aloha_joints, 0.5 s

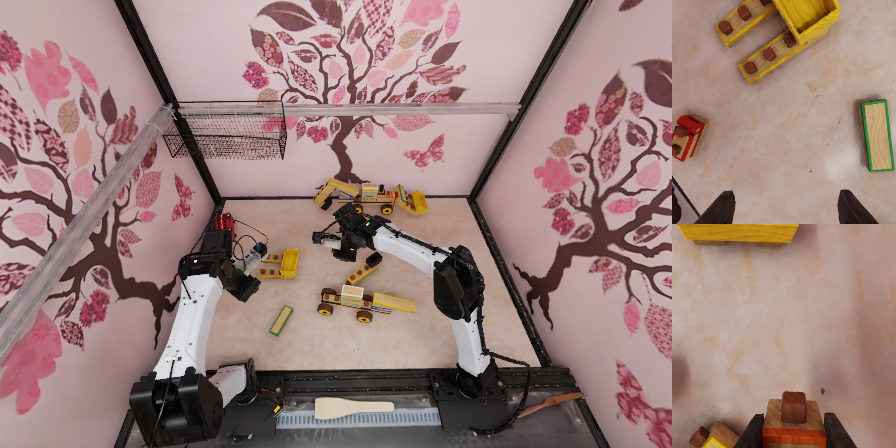R joints 41 122 103 -42 -4 -43, 392 47 116, 31 38 -87, 95 -14 28, 32. L joints 7 66 59 -63 6 43, 248 314 170, 35 -7 -94, -59 -79 -16, 58. Camera -123 63 887, 63 -1 -77, -2 -100 0
[0.121, 1.157, 1.036, -1.100, 0.109, 0.758, 0.63, 0.711, 2.131, 1.798, -0.732, -0.078, -0.756, 0.34]

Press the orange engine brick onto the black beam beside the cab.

[0.120, 1.166, 1.006, -1.069, 0.097, 0.754, 0.64, 0.859, 2.184, 2.030, -0.979, -0.078, -0.568, 0.19]
